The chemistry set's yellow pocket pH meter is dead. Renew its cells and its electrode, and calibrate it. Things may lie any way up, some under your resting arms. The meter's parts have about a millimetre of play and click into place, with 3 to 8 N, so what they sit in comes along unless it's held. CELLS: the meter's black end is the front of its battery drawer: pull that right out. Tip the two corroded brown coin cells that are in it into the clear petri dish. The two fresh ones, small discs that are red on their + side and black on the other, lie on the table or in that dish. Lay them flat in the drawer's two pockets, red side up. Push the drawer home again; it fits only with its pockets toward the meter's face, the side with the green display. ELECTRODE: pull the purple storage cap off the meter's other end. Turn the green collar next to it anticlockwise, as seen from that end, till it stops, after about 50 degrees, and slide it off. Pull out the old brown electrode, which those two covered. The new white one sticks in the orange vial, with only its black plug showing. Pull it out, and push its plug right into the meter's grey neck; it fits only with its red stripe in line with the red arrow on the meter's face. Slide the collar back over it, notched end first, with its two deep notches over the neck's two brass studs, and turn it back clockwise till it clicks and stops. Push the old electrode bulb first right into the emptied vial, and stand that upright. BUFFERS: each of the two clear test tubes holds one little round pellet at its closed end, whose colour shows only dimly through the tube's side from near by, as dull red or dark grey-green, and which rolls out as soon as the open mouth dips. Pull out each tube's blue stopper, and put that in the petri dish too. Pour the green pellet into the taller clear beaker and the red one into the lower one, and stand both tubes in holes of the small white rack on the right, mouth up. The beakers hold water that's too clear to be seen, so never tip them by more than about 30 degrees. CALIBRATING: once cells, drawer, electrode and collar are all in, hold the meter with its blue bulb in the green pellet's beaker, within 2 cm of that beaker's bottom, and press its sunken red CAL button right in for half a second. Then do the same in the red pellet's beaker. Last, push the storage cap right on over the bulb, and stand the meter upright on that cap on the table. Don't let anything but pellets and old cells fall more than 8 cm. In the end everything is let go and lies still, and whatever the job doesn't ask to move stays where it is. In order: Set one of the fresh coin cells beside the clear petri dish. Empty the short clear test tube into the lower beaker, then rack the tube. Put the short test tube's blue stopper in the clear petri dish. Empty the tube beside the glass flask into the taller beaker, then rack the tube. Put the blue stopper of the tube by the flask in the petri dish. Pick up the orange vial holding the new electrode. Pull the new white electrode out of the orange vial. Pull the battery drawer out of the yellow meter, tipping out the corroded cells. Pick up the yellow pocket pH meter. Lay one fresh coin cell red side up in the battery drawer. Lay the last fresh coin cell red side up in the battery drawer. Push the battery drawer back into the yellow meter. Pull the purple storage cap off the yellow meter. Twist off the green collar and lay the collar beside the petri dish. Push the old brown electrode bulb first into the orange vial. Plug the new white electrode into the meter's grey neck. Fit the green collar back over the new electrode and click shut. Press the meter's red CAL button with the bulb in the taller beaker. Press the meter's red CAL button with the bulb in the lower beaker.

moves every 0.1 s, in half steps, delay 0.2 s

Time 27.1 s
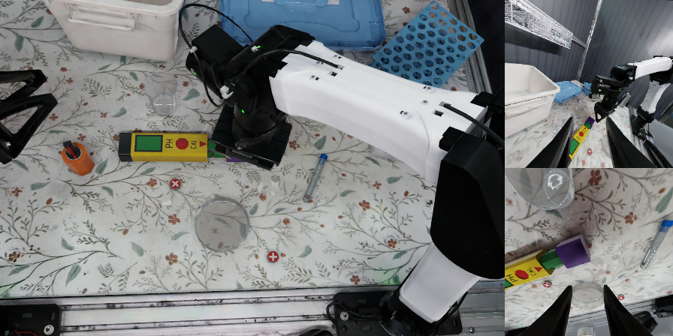C569 R519658311500600498595499467042 L456608311584491554549468419043

R577486503487502513500
R576492504488502514500
R574494503488502514500
R568500503491500513495
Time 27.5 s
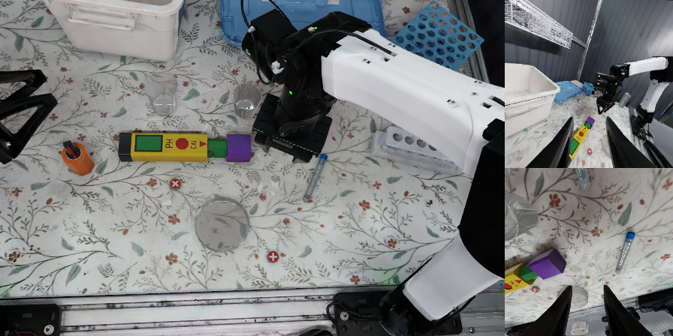C569 R533657313498600492593498462042 L456608311584491554549468419043

R556502499493498514495
R546504498494498513500
R533500501497498514500
R525498504500498513500
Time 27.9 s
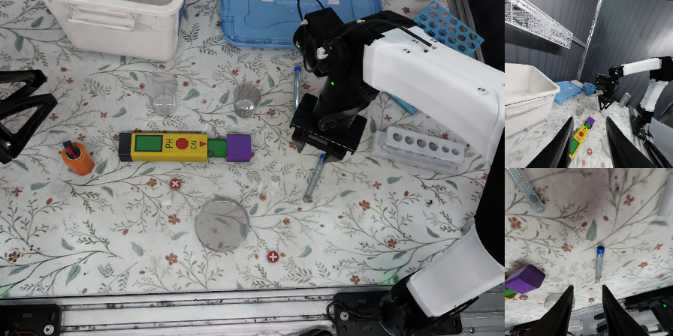C569 R545660314497599486591497458039 L456608311584491554549468419043

R513496502501496512500
R499500502504496511500
R490502502505496512500
R489508499504498511500
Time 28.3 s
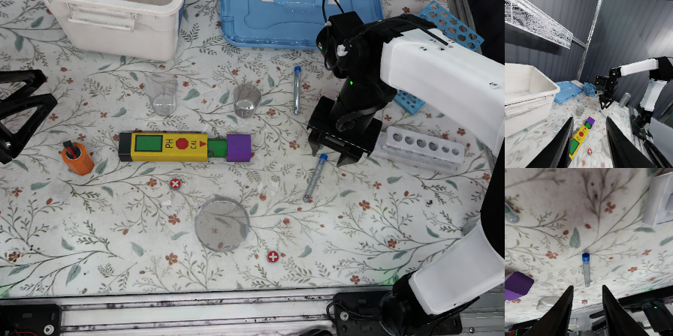C569 R551662314496598482590496458039 L456608311584491554549468419043

R487508500504498511500
R486508502505498512500
R486510502504498511500
R487506503504498511500
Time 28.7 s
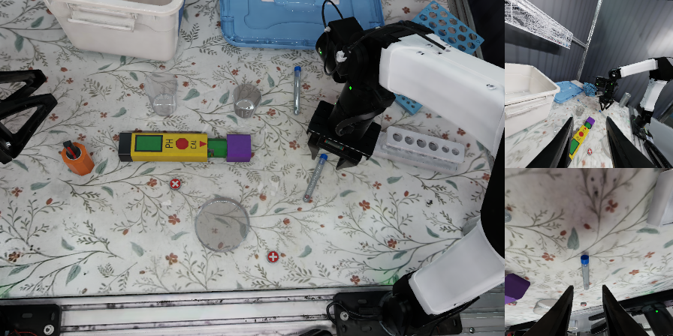C569 R552664313495598483591497458039 L456608311584491554549468419043

R487502505504498511500
R487500505504498511500
R487498503502498510500
R488496501502498510500
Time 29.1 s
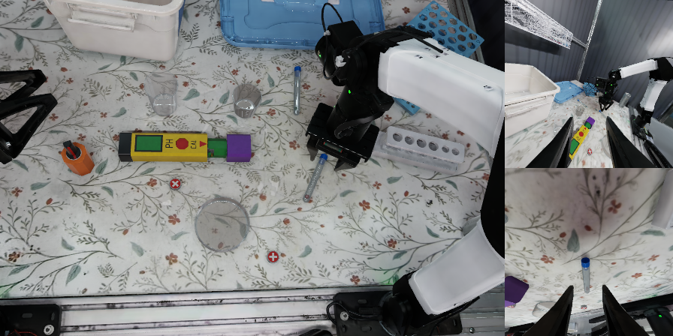C569 R551665313495598483591498458039 L456608311584491554549468419043

R488496501502498510500
R491496500501498507500
R495496502
R496496503
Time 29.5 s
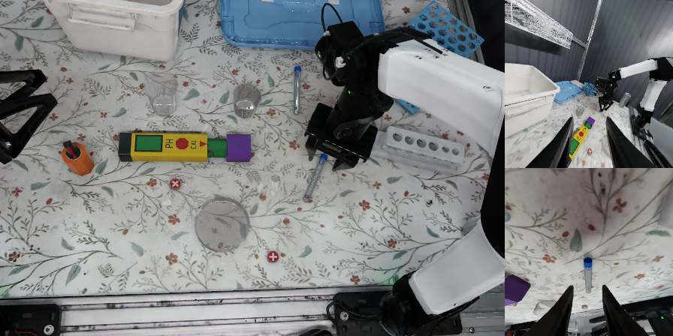C569 R551666313493598483591500459039 L456608311584491554549468419043

R498496504
R499496502
R501496503
R499496502
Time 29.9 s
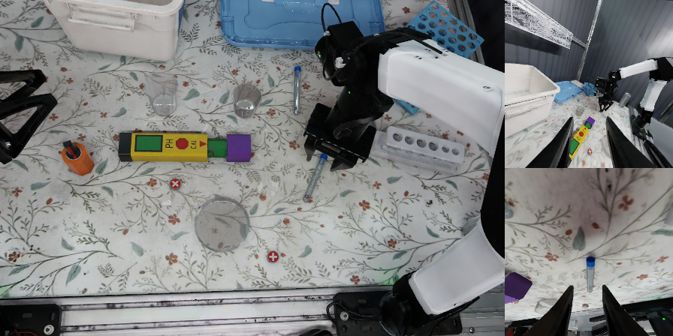C569 R550666313491598483591501459039 L456608311584491554549468419043

R499496502
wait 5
R504512497
R505522494497504501500
R505530489
R505526489
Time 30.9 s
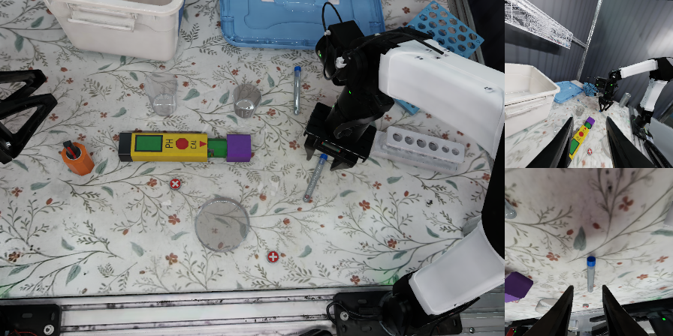C569 R550666313491598484591502459039 L456608311584491554549468419043

R502524492
R498524495
R498526495
R497528492497500501500
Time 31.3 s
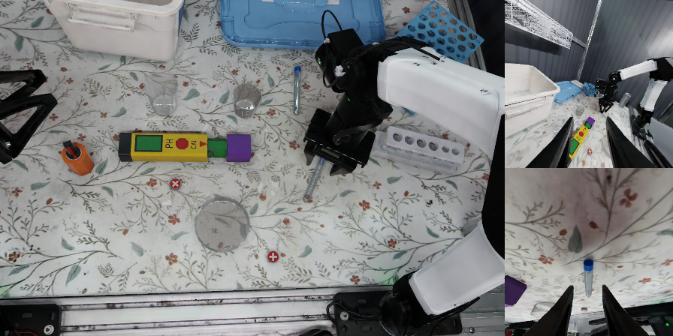C569 R550668312491598484591502459039 L456608311584491554549468419043

R497528492
R498530490
R497526492
R500522491494502499500
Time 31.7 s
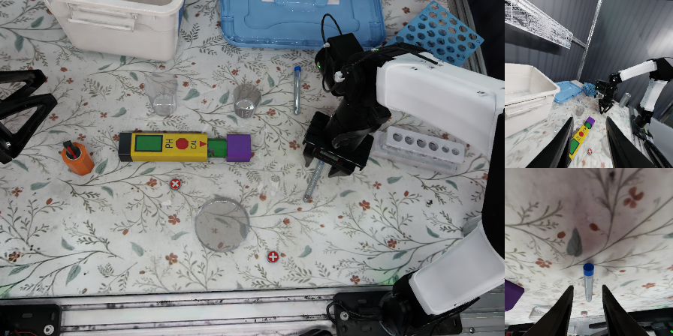C569 R550670312490598485591503459039 L456608311584491554549468419043

R500520491494502499500
R501520489492502498500
R499520488492502498500
R499520488492502498500
